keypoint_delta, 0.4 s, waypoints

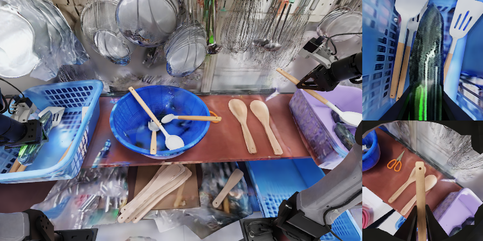R 408 309 462, -33 78 53, 74 -14 66, 17. L -453 462 323, -8 93 36, 97 -1 24, 43. Camera 558, 2 74 68, 100 -3 0

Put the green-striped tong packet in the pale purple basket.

R331435477497484520470487500 L500500500458500490542499510
